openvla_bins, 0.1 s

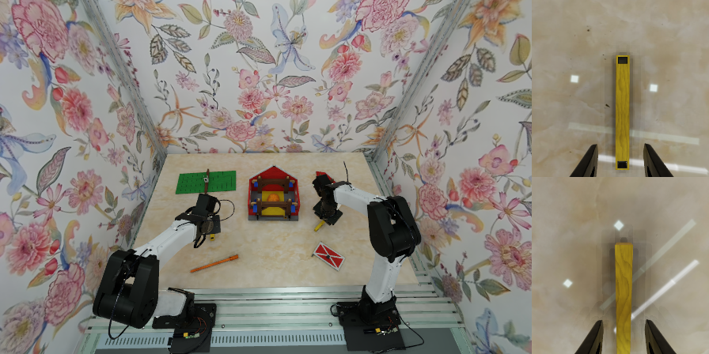R 257 184 962, 11 54 83, 70 56 -46, 34. L -225 195 894, -7 22 97, 99 -10 10, 35. Camera 872, 1 -65 -76

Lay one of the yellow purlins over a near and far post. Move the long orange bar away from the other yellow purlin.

128 128 128 128 128 128 80 128 128 128 128 128 128 101
